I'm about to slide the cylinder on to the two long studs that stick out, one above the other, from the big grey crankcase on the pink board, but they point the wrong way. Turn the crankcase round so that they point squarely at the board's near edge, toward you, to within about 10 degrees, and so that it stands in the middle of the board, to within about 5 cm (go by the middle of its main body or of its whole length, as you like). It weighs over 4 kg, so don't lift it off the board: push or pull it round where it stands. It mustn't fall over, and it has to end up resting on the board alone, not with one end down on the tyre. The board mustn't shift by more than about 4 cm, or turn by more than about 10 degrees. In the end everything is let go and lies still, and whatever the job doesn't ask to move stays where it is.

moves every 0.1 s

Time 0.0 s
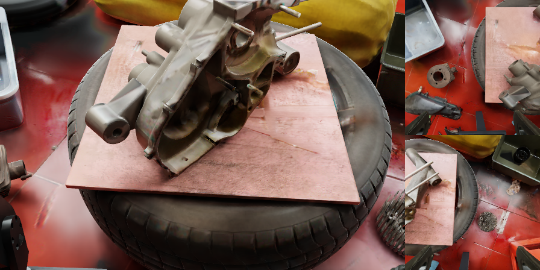C548 R585544360500587549600501499093 L439548360502589545600499496094

R493502510500498500500 L502503496500502500493
R486504520499496500500 L505507493500505500493
R473508538499492500500 L510513486501510500500
R465509552499489499500 L514513482503513500500
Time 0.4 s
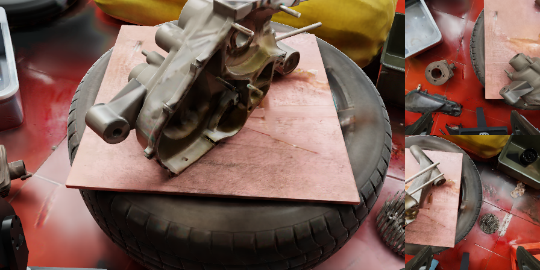C548 R580547366496589546600501507093 L440553357504591541600499492087

R456511564500487499500 L518514479506518499500
R452514570501486499500 L521515479507520498500
R449519572501486499500 L523519481506522498500
R448522571501486499500 L523520482506522498500
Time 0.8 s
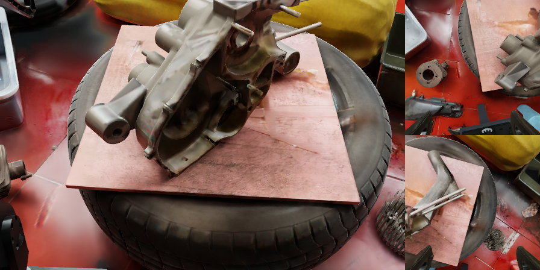C548 R563555389489590542597501524093 L445561348512591541597498475087

R448527568501485499500 L523522484506523498500
R447531565501484499500 L525523484507523498500
R447540559500483499500 L526523486507524498500
R446546556499482499500 L526524488507524498500
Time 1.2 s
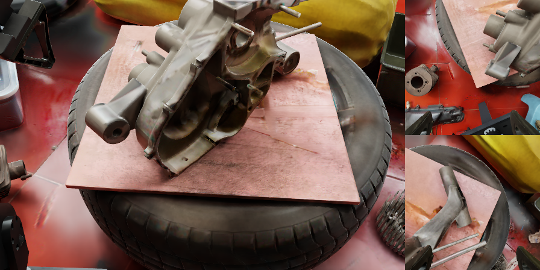C548 R547567410484591539592500539093 L451571340521590538590498457087

R447556547498481500500 L526525491507524497500
R447563540498481500500 L526527494506523497500
R453567526498481500500 L525525498506522497500
R457565520499482501500 L524524502507521497500
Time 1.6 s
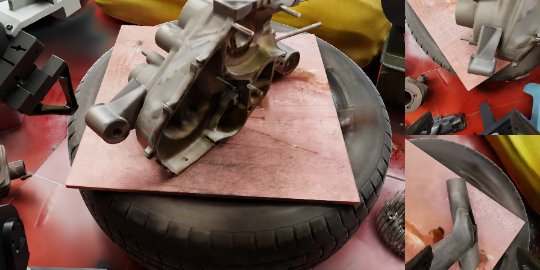C548 R533589423479593532584500554093 L458581336530590533579496439087

R465555512500484502500 L520519506507518497500
R472550508500486502500 L517515509507516497500
R480540503499489501500 L514507510507512497500
R484530501500491501500 L511503510506509497500
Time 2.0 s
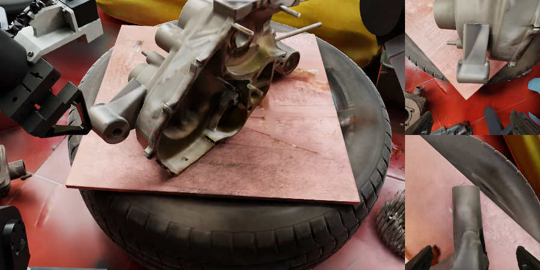C548 R526603426476593529577500563093 L461587337534588532570499429087

R488518499500494502500 L509500507505506497500
R490512498499495502500 L507498505503504497500
R491506498499497502500 L507498503502504497500
R492504497499497501500 L506498502502503497500
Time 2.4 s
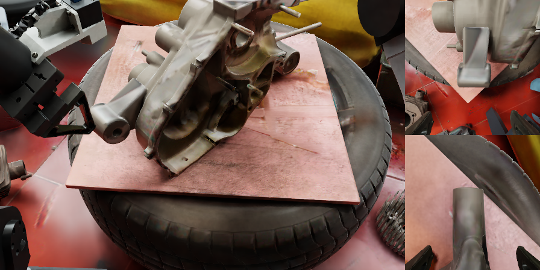C548 R525606426475592529576500565093 L461588338535588532569499427087

R492504497499497501500 L506497501502503497500
R493505496498497501500 L506497501502503497500
R494505496498498501500 L505498501501502497500
R495504497 L504498500
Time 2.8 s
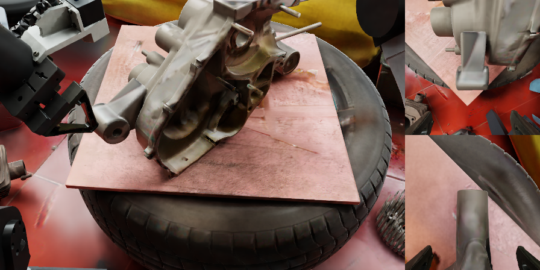C548 R524606425473592529574501567093 L462588338537587532567499426087

R498503498 L503499500
hold
hold
R501498500
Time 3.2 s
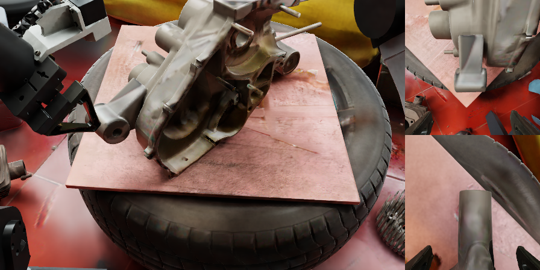C548 R523607425473592528574502567093 L463587338539586532566498425087

hold
hold
R501501499
hold
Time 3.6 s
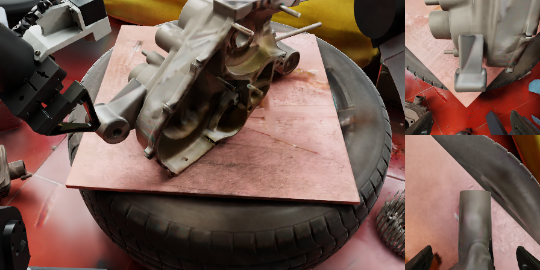C548 R523606425473592528574502567093 L463587338539586532566498425087

hold
hold
R497514505 L504513506
R494528510 L509526512
R494528511 L508526513
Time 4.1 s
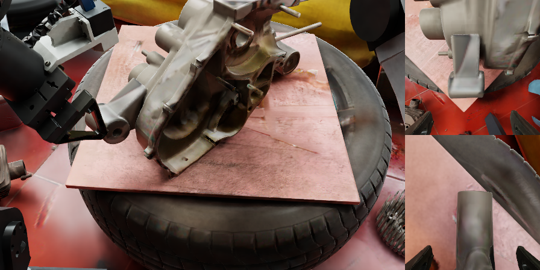C548 R523611426474593526574502567093 L466592338540586530565497424087

R491529512501500500493 L507524517502498501493
R489523514503500501493 L507522521504497501493
R489514516505500501486 L506520518504497502486
R490510514504501501486 L504515517503497502488
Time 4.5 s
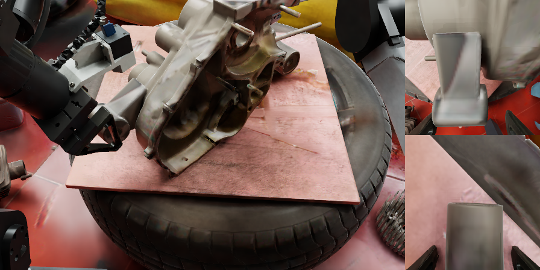C548 R521619429474593526574502568079 L469601341540587529564496424073

R493507509503501501486 L500506515504497502486
R495507504501501501486 L498502512503497502486
R498508500500501500486 L497501513504497502486
R498508499499501500486 L497501513504497502493
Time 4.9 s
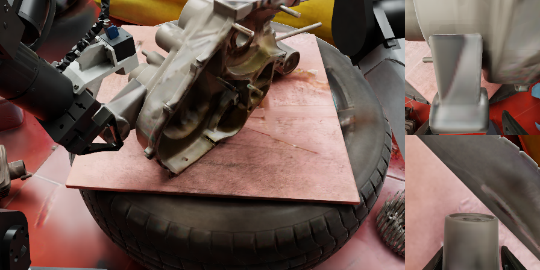C548 R520619431473592528574501568057 L469601341540587529564495424069

R499508499499501500486 L497501513504497502493
R499508498499501500486 L497501513504497502493
R500508498499501500486 L497501513504497502490
R502509498498502499486 L497501513504497502490
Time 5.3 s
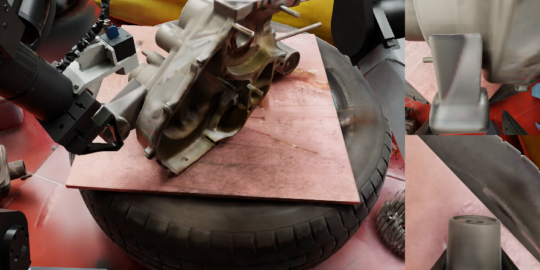C548 R519619431472592529573501568048 L469601341540587529564495424068

R502509498498502499493 L497501513504497502490
R502509498498502499493 L497501513504497502490
R505501497498504499493 L494500517505498502490
R508493495498505500490 L491498521506498503490
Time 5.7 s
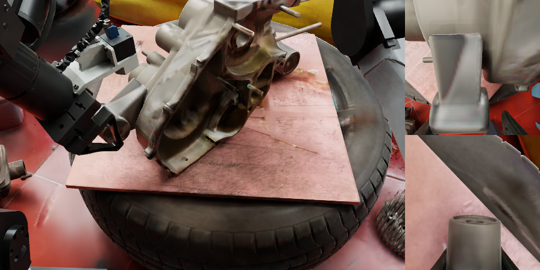C548 R519619431472592529573501569048 L469601341541587528564495423068

R512487495499507500490 L488496525507500503490
R516482494499509501490 L486493529509501504490
R519483493500511502490 L483492534511501506486
R521483493501513503490 L480490539513501507486
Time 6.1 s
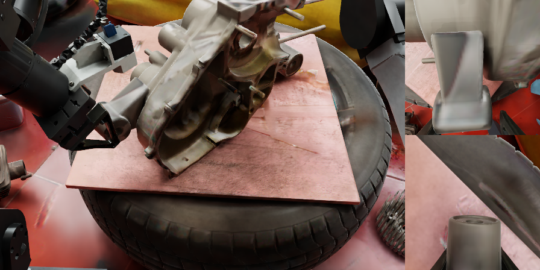C548 R522619430472591531575501566048 L469601342544586525559494419063

R521483493502514505490 L477488544515501509486
R520483494502515506490 L473487548516500510486
R517483495503515507490 L471488551517500511486
R513484495503515508490 L468488553518500512486
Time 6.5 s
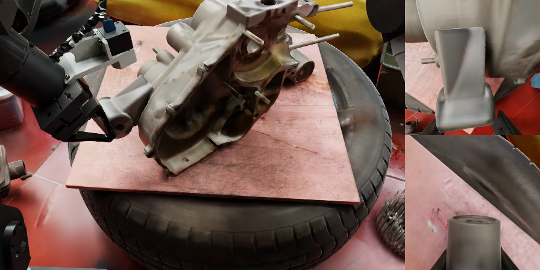C548 R528618428472590535580501560048 L468600344548585520549493413058

R511484495502516507490 L466489556518500512486
R510485495502516507490 L464490560518500512486
R509486495501517506490 L463490562518500512486
R509486493500518506490 L463491563519501512486
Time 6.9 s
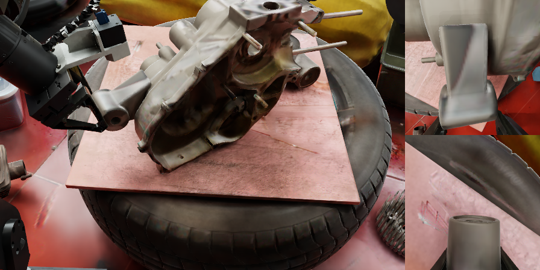C548 R532617427474588540585501553048 L466599348551585516541493409054

R509487492499518505490 L464491564519501511486
R509488490498518505490 L465492565519501511490
R509488488498518505490 L466492565519502511490
R509488487498518505490 L468492566519503510490
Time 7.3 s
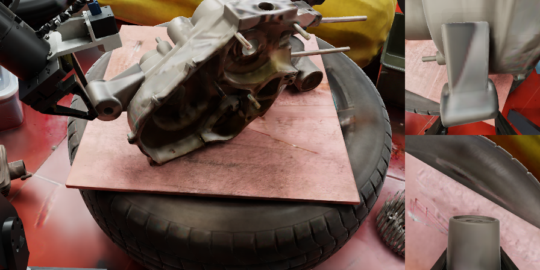C548 R536617425478587544589500545048 L462599353551585512533493406052

R509488485498518505490 L469492566520503509490
R508488484497518505490 L470493566520504509490
R507488483497518505490 L472493566520504508490
R507488482497518505490 L473493567520504508490
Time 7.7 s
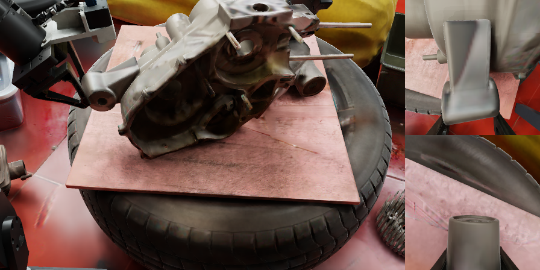C548 R540617423483587546594500535048 L459599358551585507524493403050

R507489481497518506490 L475493567520505507490
R506489481498518506490 L477493567520505506490
R505488480498518506490 L479494566520506505490
R504489479497517506490 L481494565520506504490
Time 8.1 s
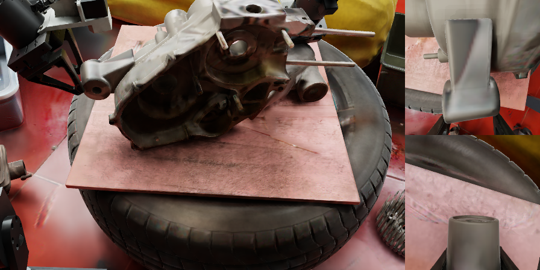C548 R544617421488586549597500524048 L456599365551586503514495401049

R504489478497517505490 L483495565519506503490
R504489477497517505490 L485495564519506502490
R504490475497517506490 L487495564519507502490
R503490475497517506490 L490495563518507501490
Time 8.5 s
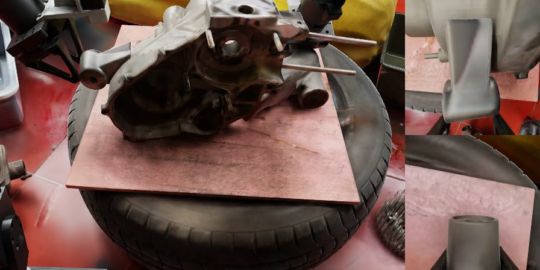C548 R548617417494586551599500513048 L454599372551586498503496400049

R503490474497516506490 L491496563518507500490
R502490474497516506490 L493496563518507500490
R501490472497516505490 L496496561517506499490
R501491471497516505490 L497496561517505499490
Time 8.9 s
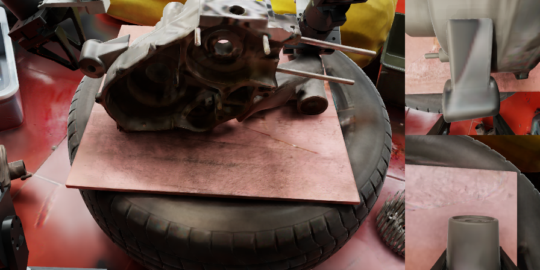C548 R552616413499585552600500501048 L453598379550586494492498400049

R500491470497516505490 L499496560517502498490
R500491470497516505490 L500496560517500497490
R499491470497515506490 L502496560517497496490
R498491472497515506490 L503496561517495496490
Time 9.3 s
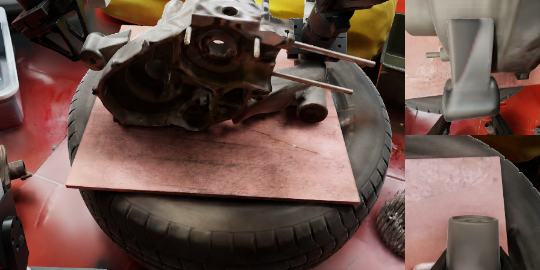C548 R554616408505585552600500491049 L453598384549586491484499401049

R496491474497514506490 L503496559517494495490
R494494480497512506490 L503499553515492495490
R493496484498510505490 L503501547514491495490
R492498487498509506490 L504503543512490495490
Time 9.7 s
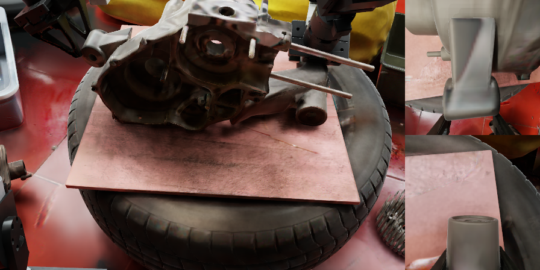C548 R555616407507585551599500487048 L453598386549587490482499402049

R492500489498509506490 L503505540511490495490
R492503491498509506490 L503507538510490496490
R493503490497509506490 L503508538509490496490
R493503490497509506490 L503508538509490496490
R492503490497509506490 L503508538509490496490
R493503490497509505490 L503508538509490496490
R493503490497509505490 L503507538509490495490
R493503490497509506490 L503508538509490495490
R492503490497509506490 L503508538509490496490
R492503490497509506490 L503508538509490496490
R493503490497509505490 L503507538509490496490
R493503490497509505490 L503507538509490496490
R493503490497509506490 L503508538509490496490
R492503490497509506490 L503508538509490496490
R492503490497509506490 L503508538509490496490
R493503490497509505490 L503507538509490496490
R500500500500500500490 L500500500500500500490
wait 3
L501501501501498499521
L503501501502497499521
L510501500502495498515
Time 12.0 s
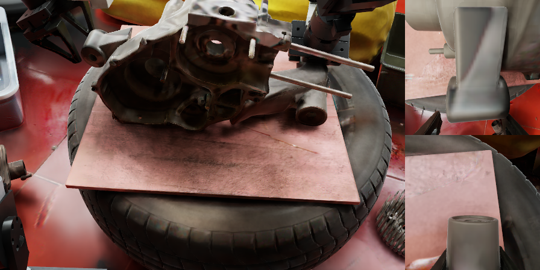C548 R555616407507585551599500487048 L453601388549587493483501401068

L518497497502494497500
L521492498504494497500
L523490499504494496500
R497499496 L523486511505497494500
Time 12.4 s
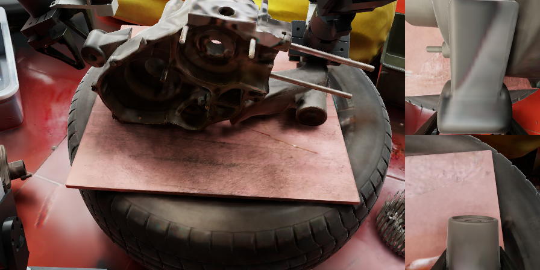C548 R555616407507585551599500487048 L453602387546589498489504401068

R495498493 L524483522506499492500
R493496488 L526479530509501491500
R491495484500502500490 L527476536511502489500
R488496480500503500490 L529477539513503487500
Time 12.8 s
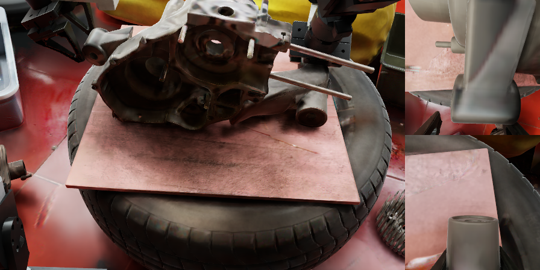C548 R556616406508585551599500484048 L453601391543590501489506401069

R485496478500503500490 L531478542513503486500
R483495478500503500490 L532479543513504485500
R481495478499503501490 L534479543513505484500
R481496479499502501490 L536480541513506484500
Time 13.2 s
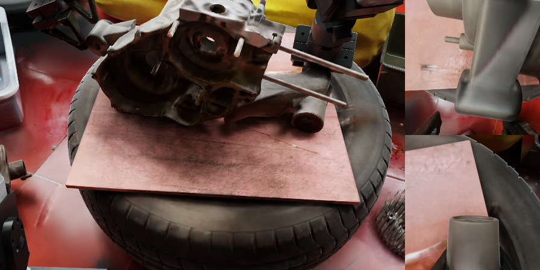C548 R558616402515585551596499474049 L453600398544590504488511401069

R481496480499502502490 L537480538512507484500
R481496479499502502490 L539481535511507483500
R482496479499503502490 L541481534510507482500
R482496479499503503490 L542482532509508482500
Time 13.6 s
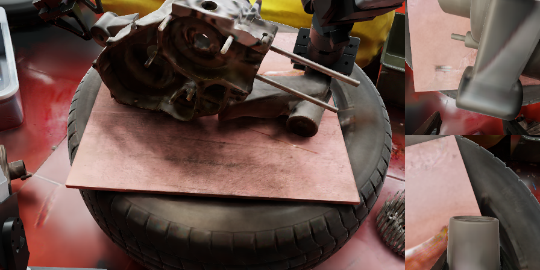C548 R559616398521585549593498464048 L454599406545589506486514402069

R483496480499504503490 L544482530509508482500
R484496480499504503490 L546482528508508482500
R485496480499504503490 L547483525507508481500
R486496480499504503490 L548483522506508481500
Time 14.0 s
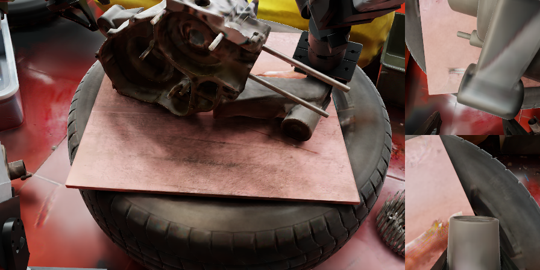C548 R561616394526584547589498455048 L455599413547588508483518403069

R486496480499503503490 L548484518505508481500
R486496483499502503490 L547485514504508482500
R486495485499501503490 L546485511503507482500
R492498492500501503490 L533493499497505485505
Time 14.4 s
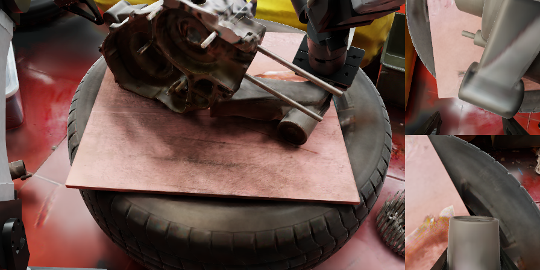C548 R561616391529584545586498449048 L457598417549587509481521404071

R498501498500501503490 L521501488491503488505
R500502500500501503490 L517503483489502489500
R499502500500501503528 L508498484491497485500
R498503499500501503528 L500492486492492480500
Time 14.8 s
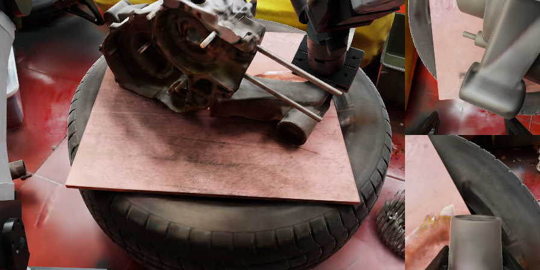C548 R560617391527585545585500448065 L457600416553584507483519403073

R498503498496500505520 L488484487493487477500
R501502497492500504500 L477468494499484478500
R501505496488499506500 L471465487503483480493
R502506495486499507500 L470470477505482481493
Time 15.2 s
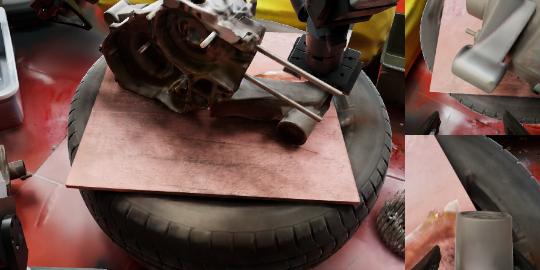C548 R559618391523589540585502448076 L450599411567573512503514401069

R502504495489499506500 L483479479504488486486
R502504495489499505500 L490487480506489488486
R502504495489499505500 L492494479507489488486
R502503496490499505500 L496499473504490488486
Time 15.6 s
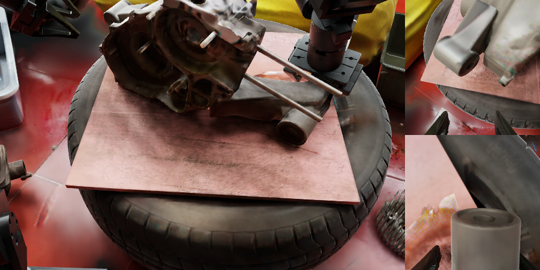C548 R558620390517594530585502447076 L447599401573565521517512402049

R502502496491499505493 L493497474506488488486
R503502497492499504493 L493497475507486488486
R502501499494499503495 L498496479506488489486
R503500499496499501486 L502498481506487489486
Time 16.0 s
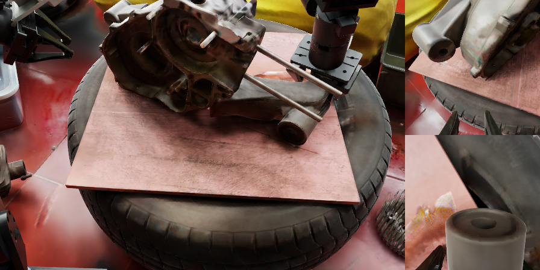C548 R558621389513596524584502446067 L446602390576557532531511406028

R504500498497499500493 L505500481507486488486
R504500499498499500486 L505500482505489489486
R503500500499498500486 L508501485506488489488
R502500501499498500486 L510502487508486489491
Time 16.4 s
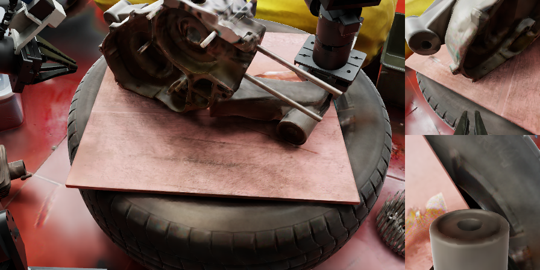C548 R560621388514597522584500445049 L450607381577549542544508410006

R499500502500498501486 L511502486506488490494
R499500502500498501493 L514499492506487489500
R499500502500499501493 L514495502508488491500
R499500502500500501493 L518497499507488490500
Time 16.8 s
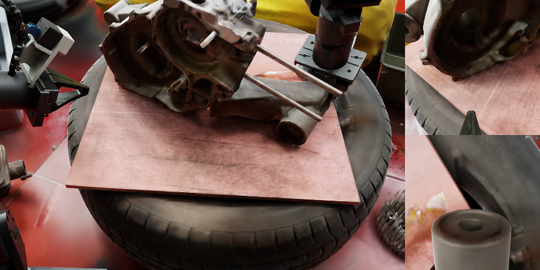C548 R560621388514597522585500447049 L456612373575542552556502417000

R499500502 L511491505507492493500
R499500502 L507488511508492494500
R499500502 L506486513508492495500
R499500502 L509491508506492495500
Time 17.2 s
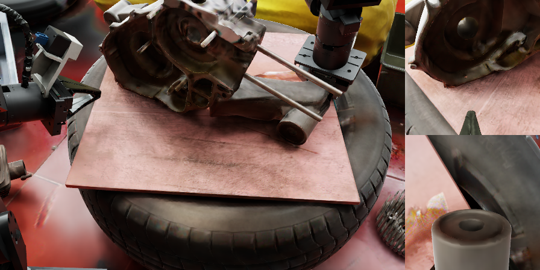C548 R560621388514597522585500447049 L461611372574534558562500421000

R499500502 L508494507505492496500
R499500502 L504495509504491497500
R499500502 L501498509503491498500
R499500502 L501498509503492498500
